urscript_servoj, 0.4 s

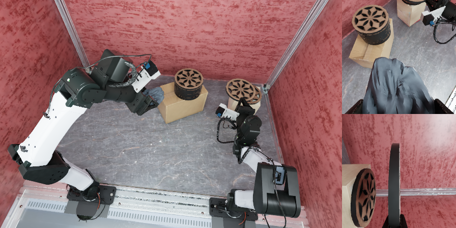R joints 0 77 28 51 2 -90, 409 -312 231, 100 -4 2, -2 0 100, 9. L joints -40 84 118 -78 8 7, 245 69 397, 47 -55 -69, -76 -65 0, 74. Camera -159 -31 904, 56 3 -83, 10 -99 3
servoj([-0.0048, 1.3504, 0.4850, 0.8876, 0.0327, -1.5672]) # right
rq_move(230) # right
servoj([-0.6957, 1.4683, 2.0625, -1.3532, 0.1314, 0.1140]) # left
rq_move(60) # left

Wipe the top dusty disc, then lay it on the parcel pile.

servoj([0.1154, 1.0951, 0.4634, 0.6245, -0.0260, -1.5626]) # right
rq_move(255) # right
servoj([-0.6958, 1.4756, 2.0845, -1.3714, 0.1305, 0.1139]) # left
rq_move(169) # left
